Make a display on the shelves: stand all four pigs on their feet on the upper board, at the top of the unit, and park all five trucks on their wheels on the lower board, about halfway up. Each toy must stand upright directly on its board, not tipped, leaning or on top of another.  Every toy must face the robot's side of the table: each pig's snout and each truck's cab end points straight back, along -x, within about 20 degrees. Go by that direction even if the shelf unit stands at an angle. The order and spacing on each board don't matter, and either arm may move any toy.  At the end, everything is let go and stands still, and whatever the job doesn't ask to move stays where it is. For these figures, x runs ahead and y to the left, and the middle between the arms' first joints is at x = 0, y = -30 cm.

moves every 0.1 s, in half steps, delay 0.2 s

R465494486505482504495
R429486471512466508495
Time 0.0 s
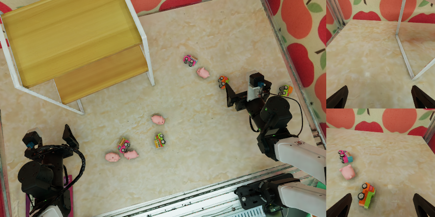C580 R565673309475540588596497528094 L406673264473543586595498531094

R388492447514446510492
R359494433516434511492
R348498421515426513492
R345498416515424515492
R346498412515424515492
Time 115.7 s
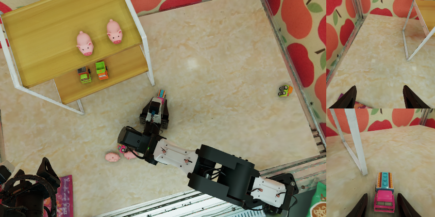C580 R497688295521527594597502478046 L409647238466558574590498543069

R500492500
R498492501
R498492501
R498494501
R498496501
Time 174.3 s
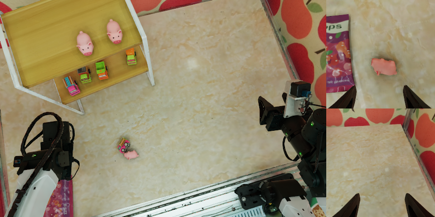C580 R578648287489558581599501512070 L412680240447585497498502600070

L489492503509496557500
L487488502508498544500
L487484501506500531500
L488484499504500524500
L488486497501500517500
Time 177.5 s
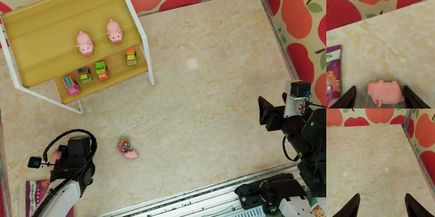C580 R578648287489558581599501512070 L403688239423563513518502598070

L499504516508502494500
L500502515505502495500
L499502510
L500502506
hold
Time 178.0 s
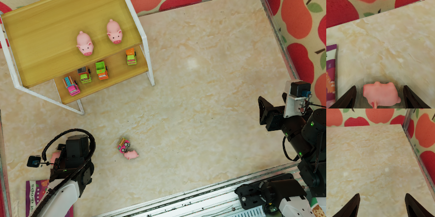C580 R578648287489558581599501512070 L403688240425564515519499598070

hold
hold
hold
L500498500500500500495
L500498500502500501495
L500498500500500500492
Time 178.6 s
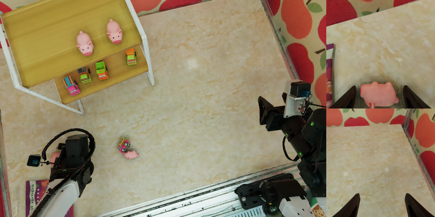C580 R578648287489558581599501512070 L403688241425564516519499598068

L500498500500500500492
L500498500500500500492
L500498500500500500492
L500498500500500500492
L500498500500500500492
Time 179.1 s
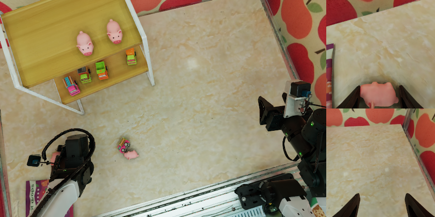C580 R578648287489558581599501512070 L403688241425564516519499598054

L500498500500500500492
L500498500500500500492
L504494493495500496492
L508488486490500491492
L517486492488500478495
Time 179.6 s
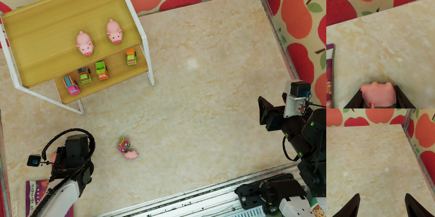C580 R578648287489558581599501512070 L403689240425565515519499598044

L523482500490500464495
L530492513489494445506
L537502515487488428500
L547502518485482413500
L558504516484478404500
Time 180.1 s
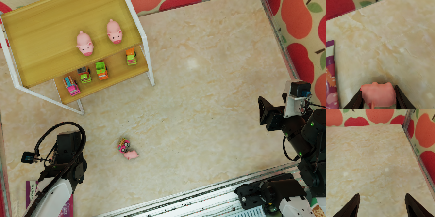C580 R578648287489558581599501512070 L405685243441580510518500598044

L562500524485476398500
L563492535488472397500
L551488556492470396500
L539488574496468397500
L521494581498466404500
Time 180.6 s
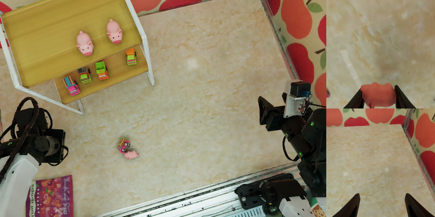C580 R578648287489558581599501512070 L407682254486599505503496600044

L510496582501466411500
L504496568503470424500
L501496554504472435500
L508504531502478449500
L508514523501482459500
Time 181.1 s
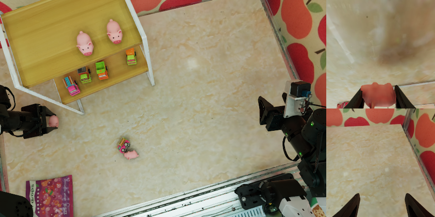C580 R578648287489558581599501512070 L401683274534593514479494597044

L516522511496488470500
L517526505496492478500
L516522501495494482500
L515518498496494486500
L513516498495494488500
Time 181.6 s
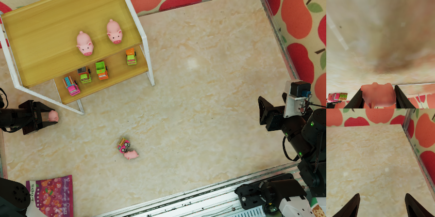C580 R578648287489558581599501512070 L400686277546587517472495596044

L513514498495496488500
L511514497495496490500
L511514497495496490500
L511512497495496490500
L511510497496496491500
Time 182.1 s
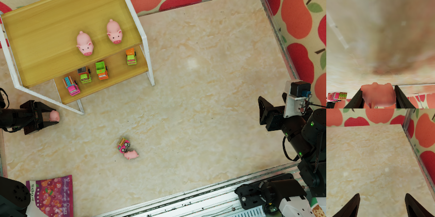C580 R578648287489558581599501512070 L400686277547587517472496596044

L509508496496496491500
L507502498498496493500
L505500497
L503500497
L503500497
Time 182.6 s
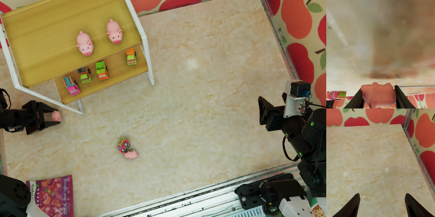C580 R578648287489558581599501512070 L401688277550585517470498595044

hold
hold
hold
L501502498498500501528
L501502498498500501528
L501502498499500502516
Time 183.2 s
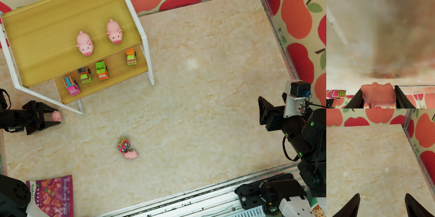C580 R578648287489558581599501512070 L402687277550585517469499595054

hold
hold
L497498503
L495484496498502499500
L493470488496504499500
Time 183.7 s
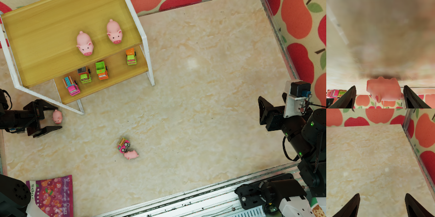C580 R578648287489558581599501512070 L402688276551585516469500595071

L474452497504506507500
L452442507512510516500
L448448514524522532500
L456456516532534547500
L476470505539548561500
L481464507548558574500
